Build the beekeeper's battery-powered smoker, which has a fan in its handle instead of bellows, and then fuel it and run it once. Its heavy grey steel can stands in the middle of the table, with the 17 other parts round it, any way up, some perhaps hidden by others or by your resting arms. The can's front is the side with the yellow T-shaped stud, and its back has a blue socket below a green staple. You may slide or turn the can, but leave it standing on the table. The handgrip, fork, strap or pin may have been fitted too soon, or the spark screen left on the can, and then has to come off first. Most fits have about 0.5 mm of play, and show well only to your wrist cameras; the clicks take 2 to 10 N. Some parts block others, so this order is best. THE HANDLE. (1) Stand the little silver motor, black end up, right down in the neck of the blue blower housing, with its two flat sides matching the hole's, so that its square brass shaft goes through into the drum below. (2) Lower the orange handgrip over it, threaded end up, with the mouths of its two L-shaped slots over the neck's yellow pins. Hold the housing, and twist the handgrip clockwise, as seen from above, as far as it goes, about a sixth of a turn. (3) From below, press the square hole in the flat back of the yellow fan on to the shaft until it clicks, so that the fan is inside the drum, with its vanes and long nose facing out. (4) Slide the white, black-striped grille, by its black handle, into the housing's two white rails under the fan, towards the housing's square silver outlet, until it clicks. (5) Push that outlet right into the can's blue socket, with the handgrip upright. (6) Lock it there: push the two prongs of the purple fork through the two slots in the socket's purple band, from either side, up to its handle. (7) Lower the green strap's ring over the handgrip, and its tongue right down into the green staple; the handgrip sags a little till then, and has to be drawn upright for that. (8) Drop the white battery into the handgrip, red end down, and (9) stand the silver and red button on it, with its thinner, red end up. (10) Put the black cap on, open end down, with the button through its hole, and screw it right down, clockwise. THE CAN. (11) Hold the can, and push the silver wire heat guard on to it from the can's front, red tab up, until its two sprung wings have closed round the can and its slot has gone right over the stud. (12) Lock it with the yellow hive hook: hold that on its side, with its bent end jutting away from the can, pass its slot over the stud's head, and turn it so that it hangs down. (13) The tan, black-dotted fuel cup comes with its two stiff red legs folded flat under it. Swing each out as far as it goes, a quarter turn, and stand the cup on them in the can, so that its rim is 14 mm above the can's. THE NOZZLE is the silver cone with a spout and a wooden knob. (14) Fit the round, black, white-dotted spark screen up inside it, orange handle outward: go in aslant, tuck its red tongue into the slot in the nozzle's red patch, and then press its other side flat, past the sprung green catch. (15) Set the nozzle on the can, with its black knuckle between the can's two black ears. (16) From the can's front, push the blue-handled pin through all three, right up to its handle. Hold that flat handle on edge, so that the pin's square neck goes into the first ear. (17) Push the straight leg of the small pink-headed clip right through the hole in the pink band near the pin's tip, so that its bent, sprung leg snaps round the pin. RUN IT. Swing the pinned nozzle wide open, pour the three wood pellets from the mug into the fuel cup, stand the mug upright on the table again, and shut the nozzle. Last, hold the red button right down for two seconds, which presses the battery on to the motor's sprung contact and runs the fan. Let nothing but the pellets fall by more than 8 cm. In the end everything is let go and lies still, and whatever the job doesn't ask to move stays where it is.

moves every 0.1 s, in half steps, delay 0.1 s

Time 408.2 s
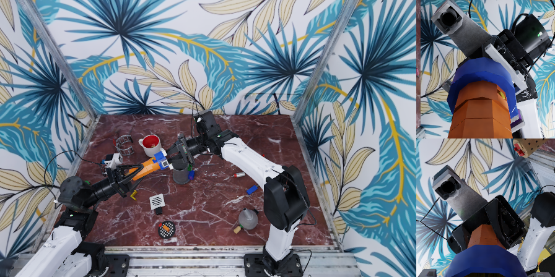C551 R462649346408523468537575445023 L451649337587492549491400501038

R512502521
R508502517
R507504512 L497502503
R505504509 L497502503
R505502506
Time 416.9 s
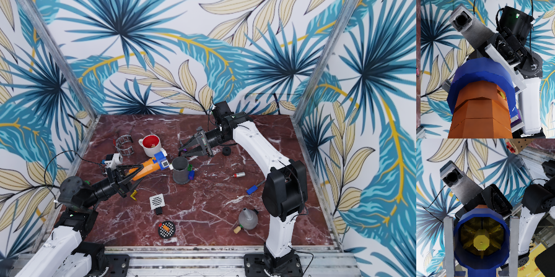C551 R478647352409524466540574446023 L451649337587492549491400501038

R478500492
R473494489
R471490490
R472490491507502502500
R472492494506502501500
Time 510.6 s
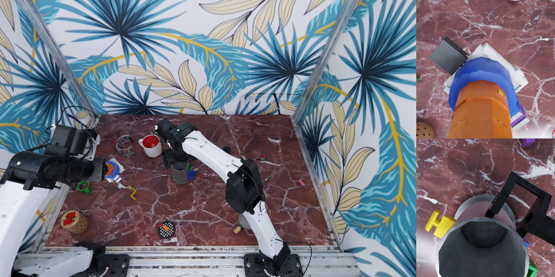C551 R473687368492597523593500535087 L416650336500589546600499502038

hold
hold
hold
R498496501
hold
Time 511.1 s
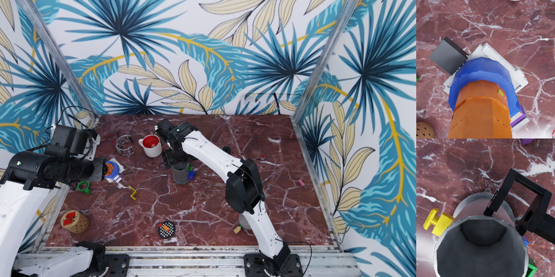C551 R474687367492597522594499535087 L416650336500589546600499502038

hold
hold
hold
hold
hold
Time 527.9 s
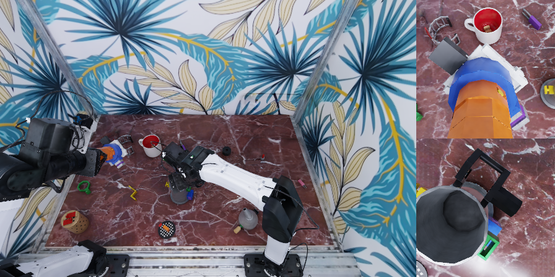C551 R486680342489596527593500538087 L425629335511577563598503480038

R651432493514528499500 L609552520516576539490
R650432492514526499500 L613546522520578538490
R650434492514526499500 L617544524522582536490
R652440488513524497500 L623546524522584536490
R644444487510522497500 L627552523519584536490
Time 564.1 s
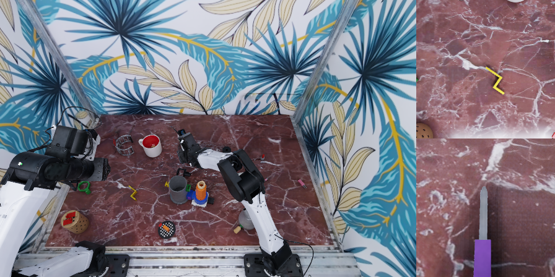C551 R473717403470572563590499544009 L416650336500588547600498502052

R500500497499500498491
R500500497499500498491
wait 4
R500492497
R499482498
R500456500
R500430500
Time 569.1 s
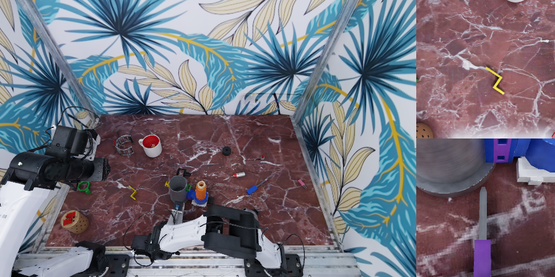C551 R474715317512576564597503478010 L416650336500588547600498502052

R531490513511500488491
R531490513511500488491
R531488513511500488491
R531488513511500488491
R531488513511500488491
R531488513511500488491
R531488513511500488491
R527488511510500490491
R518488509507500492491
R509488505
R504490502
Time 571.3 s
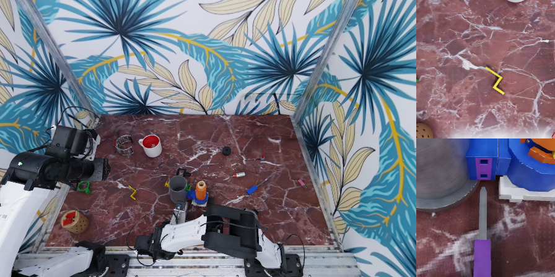C551 R478714319516572568598499478010 L416650336500588547600498502052

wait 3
R499496506
R500496510503500500491
R503496516
R501498514506500501491
R499500511
R495500507
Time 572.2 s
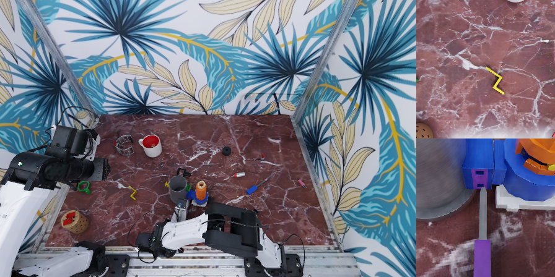C551 R479714320517571569597498477010 L416650336500588547600498502052

R493500503
R493500503
R494500502
R494500502
R494500502
R494500502
R494500502
R494500502
hold
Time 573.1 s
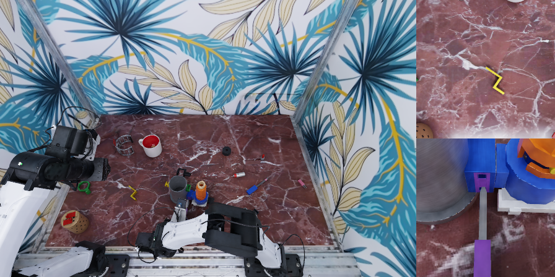C551 R479714321517570569597499478010 L416650336500588547600498502052

hold
hold
hold
R502502506
R503502510
R503502510
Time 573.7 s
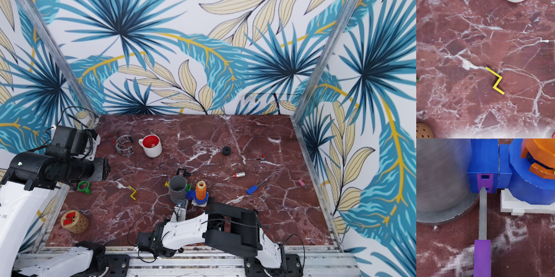C551 R479714321516570570598500478010 L416650336500588547600498502052

R499500506
hold
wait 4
R500498500
hold
hold
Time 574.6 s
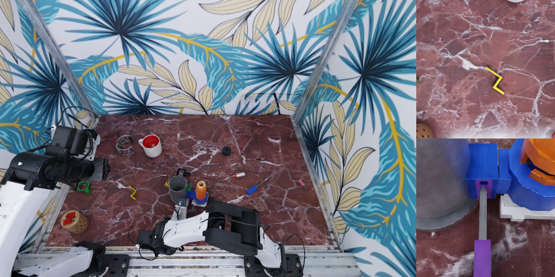C551 R479714322516570570597500478010 L416650336500588547600498502052

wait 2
R501502504
R501500507
R501500507
R501500507
hold
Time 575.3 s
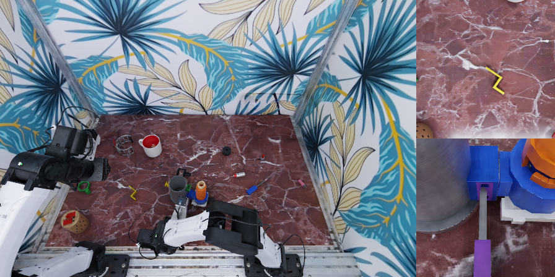C551 R479714323516570570598500478010 L416650336500588547600498502052

hold
R501500504
R501500507
R501500507
R501498504
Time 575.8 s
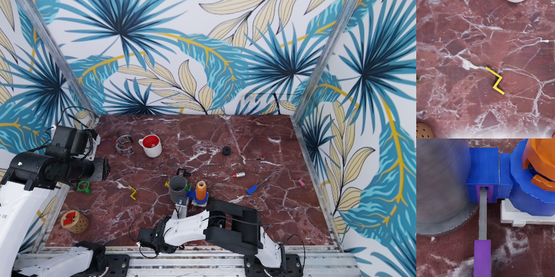C551 R479714324516570570598500478010 L416650336500588547600498502052

hold
hold
R501500504
R501500507
R501500507
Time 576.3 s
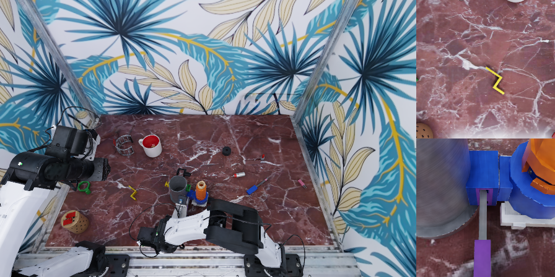C551 R479714324516570570598500478010 L416650336500588547600498502052

R499500506
hold
hold
hold
R499500508
R501500517
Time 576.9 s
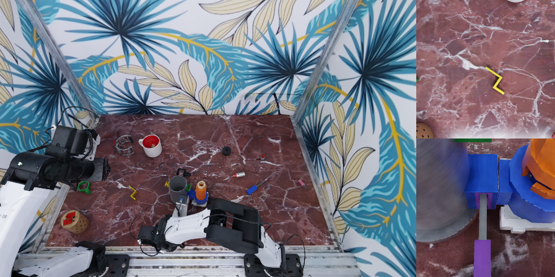C551 R480714325516570570598499478010 L416650336500588547600498502052

R503500523
R502500524
R501500527
R503500529
R502500524
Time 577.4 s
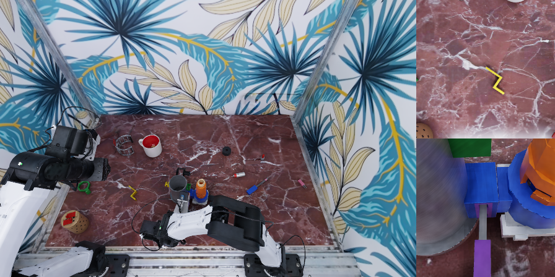C551 R480714328516570570598500478010 L416650336500588547600498502052

R502500524
R503500526
R504500527
R505500522
R504500517
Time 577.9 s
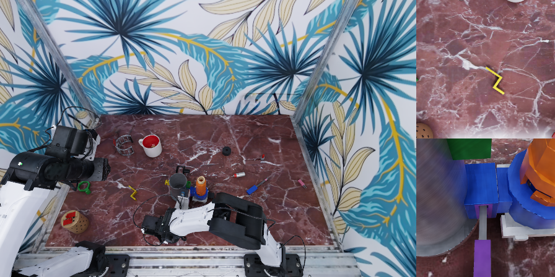C551 R480714331515571569598500479010 L416650336500588547600498502052

R504500515
R504502512
R504502512
R504502512
R504502512
R503500513
R504500512
R503502510
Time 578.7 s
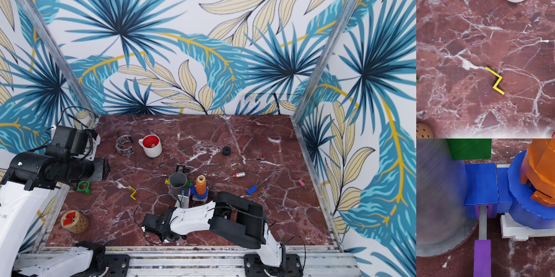C551 R481714332515571569598500479010 L416650336500588547600498502052

R503502507
R502500506
R502500506
R504500505
R502500506
R504502505
R504500505
R502500506
R502502506
R504500505
R502500506
R502500506
R502500506
R502500506
R502500506
R504500505
R502500506
R504502505
R503500503
R503500503
R503502503
R503500503
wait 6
R501500504
R503498503503502503491
R503496503505502509491
R504498502504502505491
R506498501501502502491
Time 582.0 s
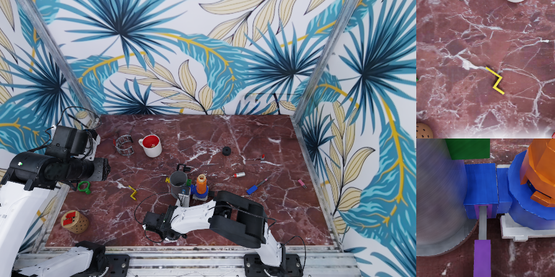C551 R481714333515570570598500479010 L416650336500588547600498503052

R504500499499500493491
R504500499497500487491
R503502497498500488491
R502504496498500491491
R501504494500498500491
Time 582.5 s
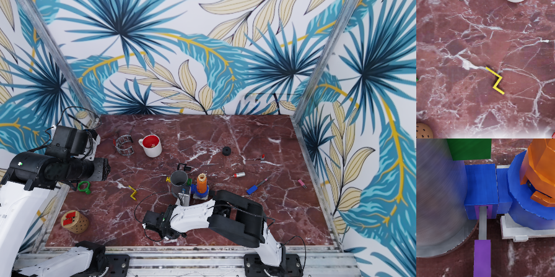C551 R481714334516570570597500477010 L416650336500588547600498503052

R498504494502498506491
R498502494501498507491
R497502493501498507491
R495498491497498500491
R495498491495498494491
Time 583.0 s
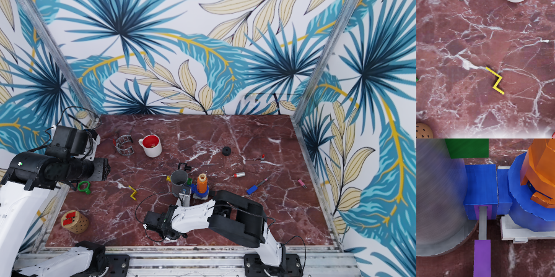C551 R481714334515569571597501478010 L416650336500588547600498503052

R495496491495500491491
R495496491496498488491
R498498491498498494491
R500500490498498501491
R500500490
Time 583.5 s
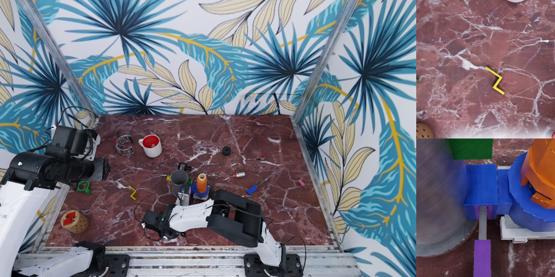C551 R481714334518569570597499477010 L416650336500588547600498503052

R500500490
R500498490
R500500490
R500500490
R500500490
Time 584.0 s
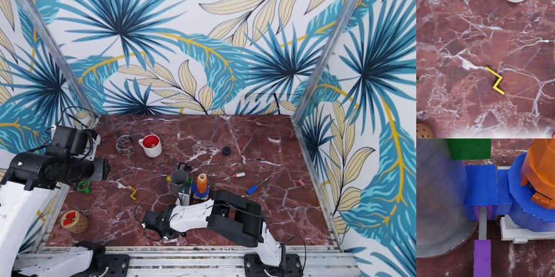C551 R481714334517569570597500476010 L416650336500588547600498503052

R500498490
R500498490
R500498490
R500500490
R500500490
R500500490
R500500490
R501500494
R502500499
R503498503
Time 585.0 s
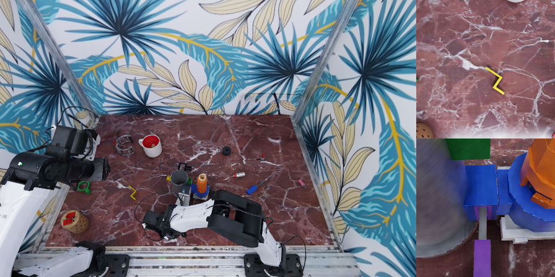C551 R481714334517569570597500477010 L416650336500588547600498503052

R503498507
R504498512
R503500516
R504500520
R504500520
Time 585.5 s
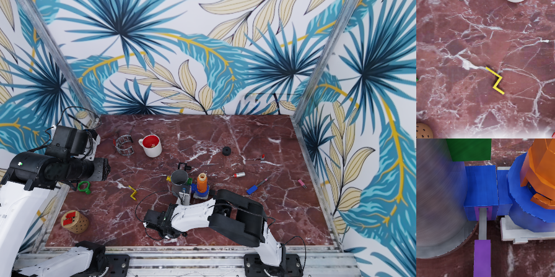C551 R481714335516569570597500478010 L416650336500588547600498503052

R503500523
R505500525
R504500520
R503500516
R502500512
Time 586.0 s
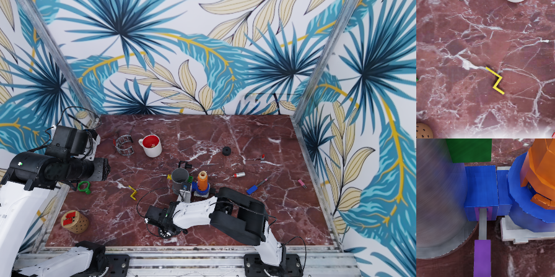C551 R482714337516570570598500478010 L416650336500588547600498503052

R502500512
R502500512
R502500512
R502500512
R502500512
R500500510
R501500507
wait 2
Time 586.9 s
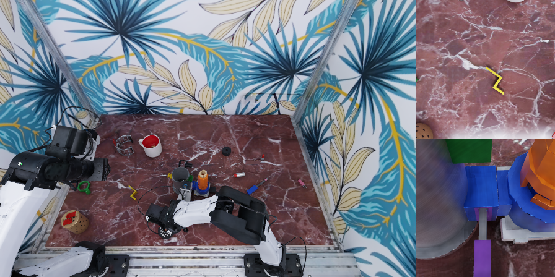C551 R482714338516570569597500478010 L416650336500588547600498503052

hold
R499500508
R499498514
R500498513502500506491
R502496509503500510491
R501496504502500506491
R500498500501500502491
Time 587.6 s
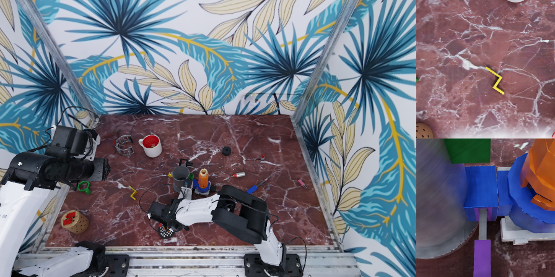C551 R483714340515570570598500479010 L416650336500588547600498503052

R500500500501502494491
R500502500498502488491
R498502501500502490491
R498504501501502492491
R496506501504502502491
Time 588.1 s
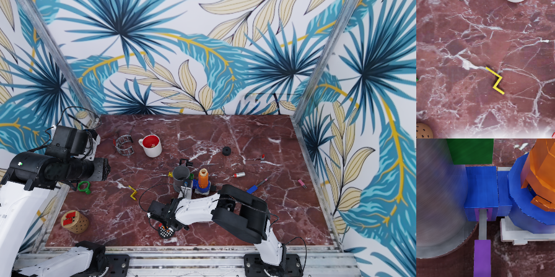C551 R483714340516571569598499479010 L416650336500588547600498503052

R496506501503502507491
R493504501505502509491
R493502501505502509491
R492500499501502502491
R492500499499502496491
